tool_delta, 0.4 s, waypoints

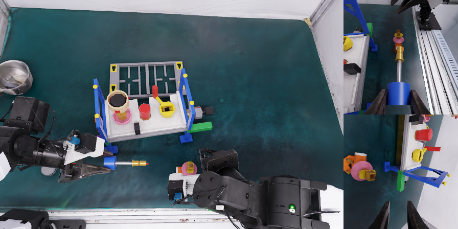R 104 562 171, -28 67 69, -16 -74 65, 26. L -125 581 162, 87 50 0, 0 -1 -100, 30. Camera 724, 4 90 44, 100 -5 0

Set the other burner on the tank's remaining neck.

R505488499507490441501 L500500500500500500470
